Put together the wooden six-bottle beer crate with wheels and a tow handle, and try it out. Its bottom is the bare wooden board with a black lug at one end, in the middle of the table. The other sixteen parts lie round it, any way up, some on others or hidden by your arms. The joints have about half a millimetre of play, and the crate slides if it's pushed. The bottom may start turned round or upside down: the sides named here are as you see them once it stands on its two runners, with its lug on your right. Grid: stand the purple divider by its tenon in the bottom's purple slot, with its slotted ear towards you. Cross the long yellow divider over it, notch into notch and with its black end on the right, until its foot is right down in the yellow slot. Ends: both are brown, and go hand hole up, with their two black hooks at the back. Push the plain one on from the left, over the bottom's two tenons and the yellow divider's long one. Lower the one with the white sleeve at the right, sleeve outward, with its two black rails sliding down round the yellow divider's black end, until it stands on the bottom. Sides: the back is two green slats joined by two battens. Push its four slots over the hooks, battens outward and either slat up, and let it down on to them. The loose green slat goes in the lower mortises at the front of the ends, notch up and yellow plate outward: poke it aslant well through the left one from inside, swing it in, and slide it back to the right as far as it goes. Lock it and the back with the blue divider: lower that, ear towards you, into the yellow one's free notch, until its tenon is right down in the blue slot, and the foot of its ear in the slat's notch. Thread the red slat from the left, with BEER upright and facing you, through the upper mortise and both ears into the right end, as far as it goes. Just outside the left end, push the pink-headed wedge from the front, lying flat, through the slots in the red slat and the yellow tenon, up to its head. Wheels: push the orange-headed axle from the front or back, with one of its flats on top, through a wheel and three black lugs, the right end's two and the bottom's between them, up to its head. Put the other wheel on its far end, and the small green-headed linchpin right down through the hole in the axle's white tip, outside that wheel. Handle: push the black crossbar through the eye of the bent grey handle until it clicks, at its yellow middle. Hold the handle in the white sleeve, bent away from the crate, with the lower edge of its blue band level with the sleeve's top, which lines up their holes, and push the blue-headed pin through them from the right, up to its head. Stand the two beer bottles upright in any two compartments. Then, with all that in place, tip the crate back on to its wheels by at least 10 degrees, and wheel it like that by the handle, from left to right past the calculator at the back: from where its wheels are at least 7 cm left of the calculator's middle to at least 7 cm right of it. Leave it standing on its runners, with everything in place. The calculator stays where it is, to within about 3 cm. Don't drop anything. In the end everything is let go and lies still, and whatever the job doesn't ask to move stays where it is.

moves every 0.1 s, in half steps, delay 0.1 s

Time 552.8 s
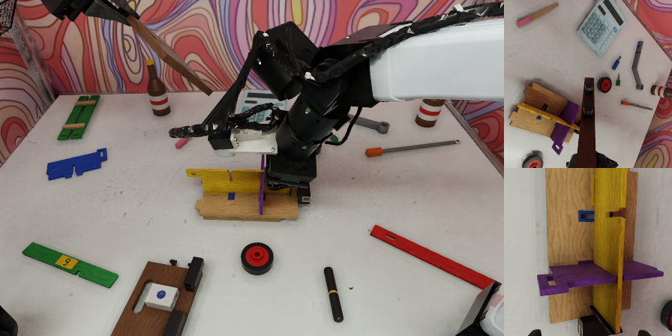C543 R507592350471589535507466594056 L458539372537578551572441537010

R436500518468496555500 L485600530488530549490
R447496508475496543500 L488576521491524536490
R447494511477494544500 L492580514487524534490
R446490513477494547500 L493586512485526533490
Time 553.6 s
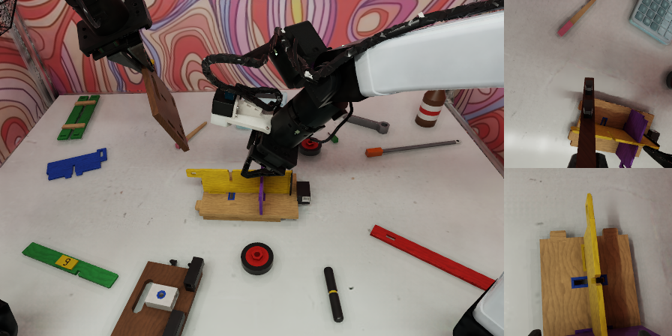C543 R496593358440577520517488598056 L457561379521592534592470524010

R464500507483492537500 L499594495478526526490
R467502501484492532500 L500596493477526528490
R474504497485492526500 L500586493479524525490
R483508490486492520500 L501596487476526525490
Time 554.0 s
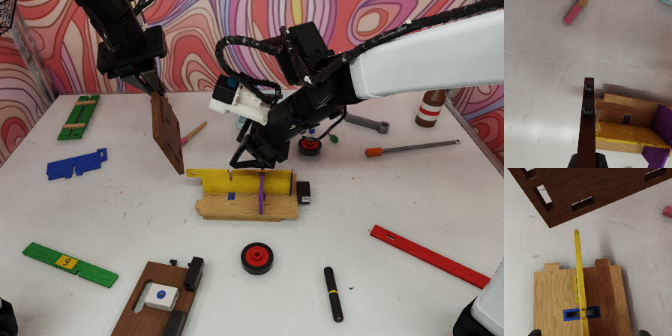C543 R491592362429568518518493598056 L458572379515596523597481515010

R488510484487494514500 L499596481473526526490
R492512482488494509500 L499590481476526525490
R496514484487494506500 L499586478475524523490
R496514484487494506500 L495574476479520520490
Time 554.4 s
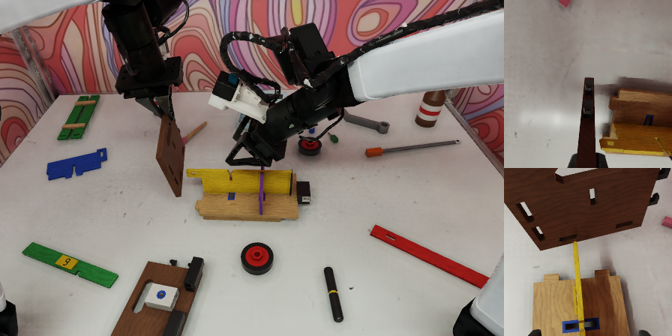C543 R490591363426565517518495598056 L461584379509599512599490506010

R497514485490496506500 L494564478481516517490
R500510488492498502500 L493556480484514516490
R499504495 L492546482486512513490
L496538484488510512490
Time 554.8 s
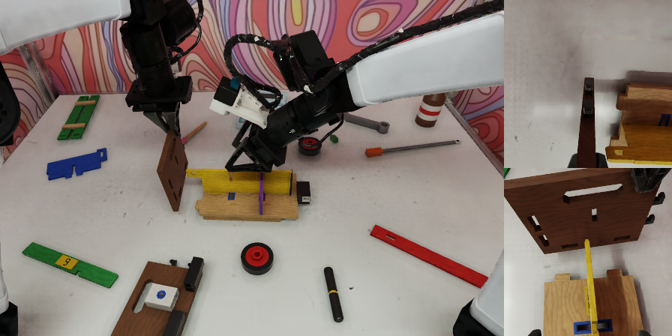C543 R490593361424564512516500599056 L462591377505600506600495499010

L499532486489506510490
L504530486492506509490
R501496503 L505530487492504509490
R501496503 L507526488492504509490
